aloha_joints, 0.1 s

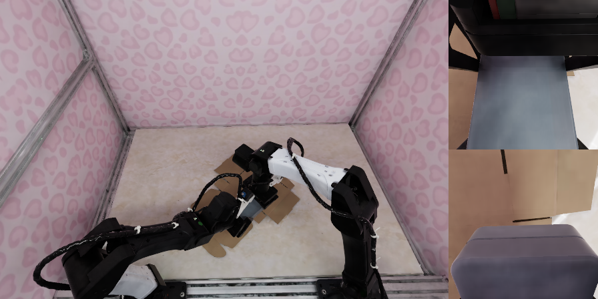R joints 44 115 97 -72 0 95, 276 -39 101, -2 -1 -100, -78 -63 2, 69. L joints -52 78 32 6 -2 -1, 229 18 97, 49 -58 -65, -77 -64 0, 69. Camera -131 72 866, 64 1 -76, -1 -100 -2
[-0.913, 1.356, 0.565, 0.100, -0.035, -0.012, 0.74, 0.760, 2.016, 1.700, -1.264, 0.006, 1.655, 0.74]

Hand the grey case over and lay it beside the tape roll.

[-0.913, 1.356, 0.565, 0.100, -0.035, -0.012, 0.30, 0.760, 2.016, 1.700, -1.264, 0.006, 1.655, 0.37]
